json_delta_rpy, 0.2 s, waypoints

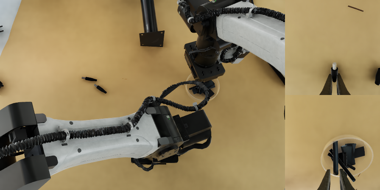R 348 -137 43, -1 0 -100, -95 -32 1, 16. L 148 -14 14, 9 5 -99, 3 -100 -5, 8. Camera 2 -3 711, 40 2 -92, 1 -100 -1

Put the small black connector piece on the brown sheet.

{"right": {"position": {"x": 0.1, "y": 0.1, "z": 0.0}}, "left": {"position": {"x": 0.0, "y": -9.3, "z": 3.0}, "rotation": {"roll": -1.9, "pitch": -0.5, "yaw": -1.1}, "grip": 0.25}}
